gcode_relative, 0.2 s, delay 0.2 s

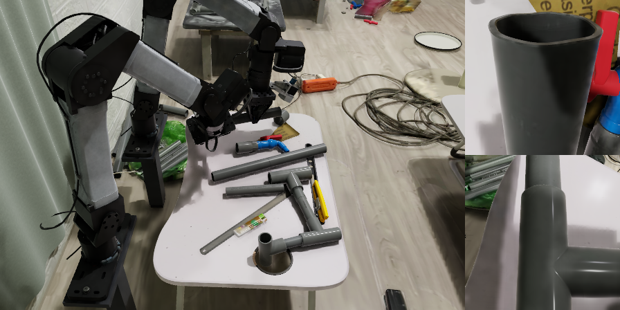R 187 137 77, -12 68 -73, 90 38 21, 33. L 297 222 67, -10 -6 -99, 37 -93 2, 26. Camera 275 -654 653, -3 77 -64, 100 4 0

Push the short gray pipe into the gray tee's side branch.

T1 G91 G1 X-0.3 Y0.0 Z-0.3 A0.0 B0.0 C0.0 S0.0
T2 G91 G1 X-2.7 Y1.6 Z-1.8 A-0.5 B1.4 C1.3 S0.0
